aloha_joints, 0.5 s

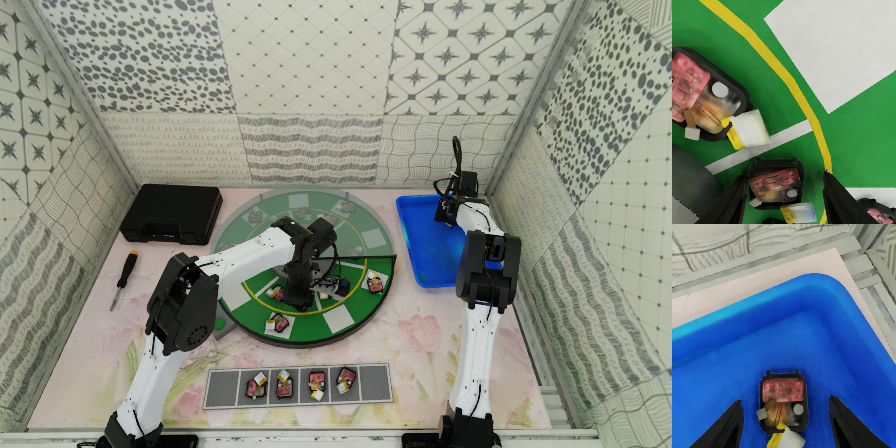R joints -10 143 116 -24 5 7, 616 -433 28, 59 -20 -78, -32 -95 0, 61. L joints -42 131 110 -69 3 58, 326 3 44, -5 -4 -100, -99 16 4, 55. Camera -110 -61 874, 63 -1 -77, -1 -100 1
[-0.731, 2.281, 1.922, -1.203, 0.050, 1.006, 0.60, -0.178, 2.493, 2.030, -0.420, 0.082, 0.116, 0.67]

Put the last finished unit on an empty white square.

[-0.703, 2.225, 1.779, -1.090, 0.060, 1.156, 0.60, -0.173, 2.525, 1.974, -0.335, 0.087, 0.121, 0.67]
